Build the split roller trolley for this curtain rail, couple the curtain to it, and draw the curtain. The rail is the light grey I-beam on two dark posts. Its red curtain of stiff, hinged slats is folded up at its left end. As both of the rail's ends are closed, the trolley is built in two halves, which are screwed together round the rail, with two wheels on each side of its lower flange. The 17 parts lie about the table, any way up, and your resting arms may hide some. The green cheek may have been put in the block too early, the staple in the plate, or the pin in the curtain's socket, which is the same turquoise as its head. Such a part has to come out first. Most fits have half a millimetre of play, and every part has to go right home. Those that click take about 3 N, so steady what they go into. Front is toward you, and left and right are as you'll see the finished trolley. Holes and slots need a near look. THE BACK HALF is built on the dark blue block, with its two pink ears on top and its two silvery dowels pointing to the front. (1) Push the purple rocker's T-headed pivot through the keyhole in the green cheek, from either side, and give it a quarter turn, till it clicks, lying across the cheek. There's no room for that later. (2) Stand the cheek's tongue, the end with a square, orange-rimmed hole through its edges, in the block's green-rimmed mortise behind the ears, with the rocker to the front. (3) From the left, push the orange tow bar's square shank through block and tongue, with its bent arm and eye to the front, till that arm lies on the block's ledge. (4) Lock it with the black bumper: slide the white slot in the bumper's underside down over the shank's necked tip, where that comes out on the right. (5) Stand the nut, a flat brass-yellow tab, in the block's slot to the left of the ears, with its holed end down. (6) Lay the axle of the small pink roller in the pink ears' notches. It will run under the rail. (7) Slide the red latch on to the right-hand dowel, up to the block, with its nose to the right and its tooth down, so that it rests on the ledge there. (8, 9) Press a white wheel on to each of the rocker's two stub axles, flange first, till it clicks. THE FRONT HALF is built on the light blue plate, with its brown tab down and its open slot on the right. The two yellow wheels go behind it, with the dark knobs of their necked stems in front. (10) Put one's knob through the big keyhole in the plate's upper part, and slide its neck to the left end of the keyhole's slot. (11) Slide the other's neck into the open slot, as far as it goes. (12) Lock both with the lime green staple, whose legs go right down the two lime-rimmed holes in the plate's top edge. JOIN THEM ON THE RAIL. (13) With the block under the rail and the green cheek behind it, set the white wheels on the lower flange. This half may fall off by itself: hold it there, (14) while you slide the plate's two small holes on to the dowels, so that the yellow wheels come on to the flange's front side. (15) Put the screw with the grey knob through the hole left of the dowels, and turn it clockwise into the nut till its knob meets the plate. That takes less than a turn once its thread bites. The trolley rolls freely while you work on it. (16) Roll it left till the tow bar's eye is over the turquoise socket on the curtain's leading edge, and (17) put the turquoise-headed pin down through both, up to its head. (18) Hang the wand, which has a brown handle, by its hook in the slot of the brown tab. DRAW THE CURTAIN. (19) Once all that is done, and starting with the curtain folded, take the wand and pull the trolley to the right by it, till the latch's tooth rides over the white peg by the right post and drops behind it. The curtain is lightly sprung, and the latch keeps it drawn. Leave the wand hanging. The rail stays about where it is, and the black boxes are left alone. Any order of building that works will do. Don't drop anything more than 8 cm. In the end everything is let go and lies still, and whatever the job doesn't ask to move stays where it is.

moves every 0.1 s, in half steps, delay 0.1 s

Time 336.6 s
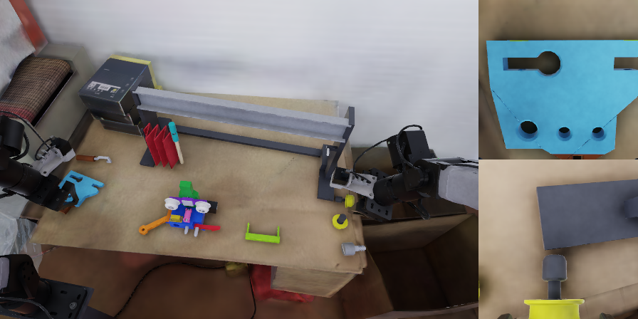C554 R570664333470591527532483593053 L390660336509597524592501462091

hold
hold
hold
hold
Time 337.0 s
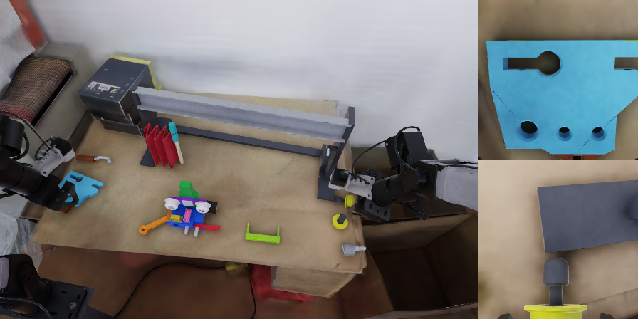C554 R570664334470591528532482593053 L390660336509597524592501462091

R500500498500500500462
R500500498500500500462
R500500498500500500480
R500500498500500500488
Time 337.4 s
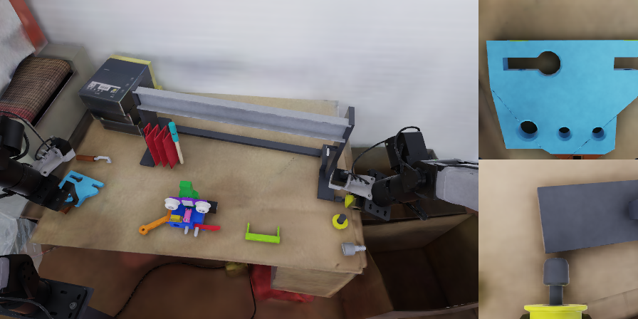C554 R570664334470591528532482593029 L390660336509597524592501462091

R500500498500500500488
R500500498500500500488
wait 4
R501492494496500500490
R501484488
R504468486492504499490
R504452486492508501490
R505426472490524501490
R504400466494540499490
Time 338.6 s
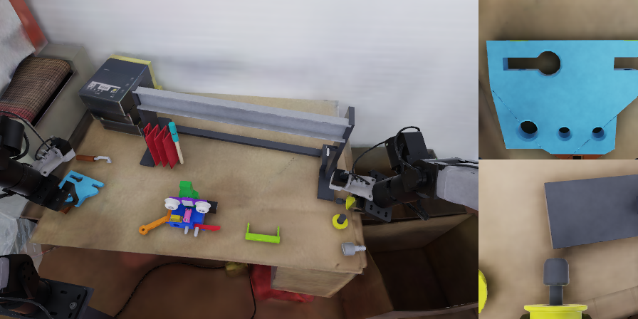C554 R571663331471593524536487593029 L390660336509597524592501462091

R490374448500560500490
R480364433502578500490
R468382419502590502490
R466410413499598506490
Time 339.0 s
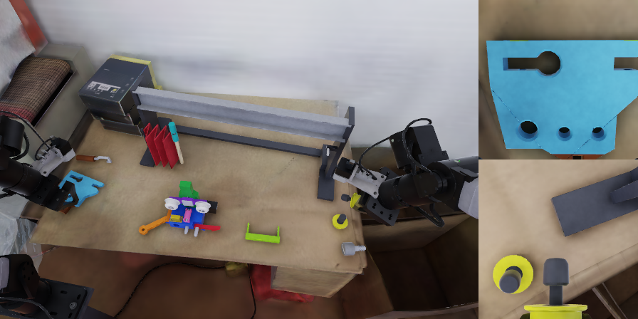C554 R563643320480591535564485576029 L390660336509597524592501462091

R462446417497604510490
R461468425499608512490
R457490436500610514490
R456500446502610514490
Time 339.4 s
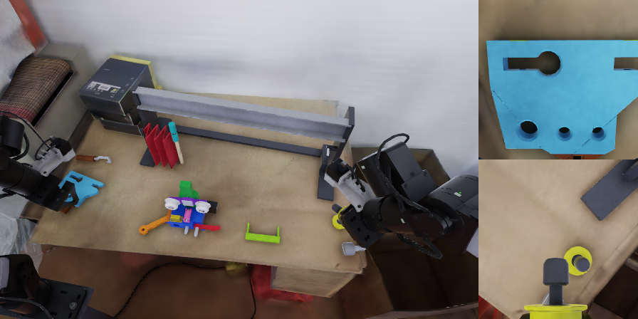C554 R551639307490592538589491544029 L390660336509597524592501462091

R458518467502612516490
R458534481500612516490
R461540507504612519490
R461538525507610521490
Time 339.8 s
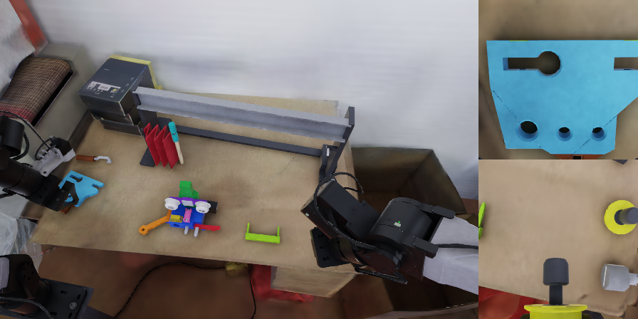C554 R543650300505594534600495497029 L390660336509597524592501462091

R472536547510590517490
R477534560510570513490
R489524559511542507490
R499514556512524501490
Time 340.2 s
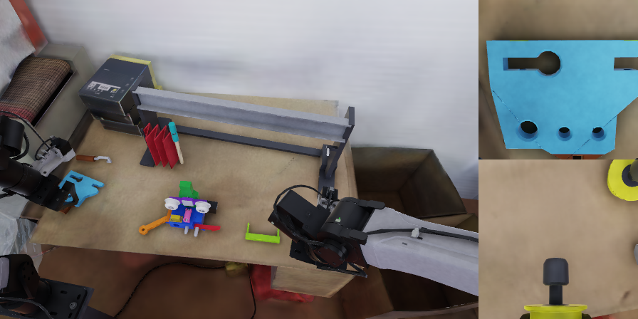C554 R540659304512595530595498468029 L390660336509597524592501462091

R502498547512512501490
R500488536510506499490
R499484528510504499490
R501484524508502497490
